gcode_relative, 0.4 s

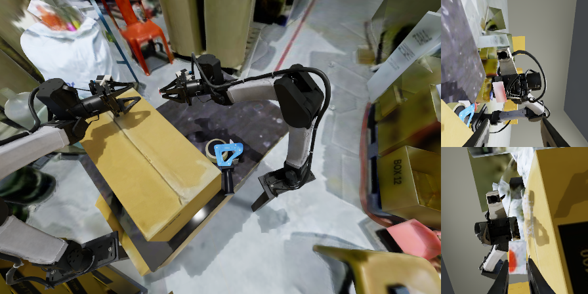R 396 -23 266, 24 97 -10, -10 -8 -99, 19. L 401 71 296, 18 -98 -2, -4 -3 100, 52. Camera -109 -49 700, 46 -17 -87, -35 -94 0

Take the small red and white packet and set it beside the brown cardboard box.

T1 G91 G1 X-4.8 Y-2.5 Z9.1 A1.2 B-1.5 C1.4 S15.5
T2 G91 G1 X0.2 Y-11.3 Z0.0 A-0.6 B0.1 C-0.2 S44.2
